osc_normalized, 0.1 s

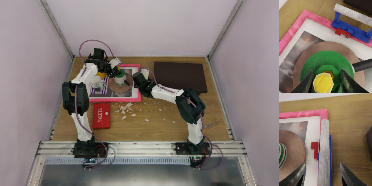R 431 2 117, 82 7 -57, 1 -99 -12, 35. L 473 156 146, 36 -60 -71, -86 -51 -1, 26. Camera -173 16 950, 51 0 -86, 0 -100 0

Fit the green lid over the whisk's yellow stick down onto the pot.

[0.000, 0.000, 0.000, 0.000, 0.000, 0.000, 0.20, -0.001, -0.004, 0.003, 0.000, 0.000, 0.000, 1.00]
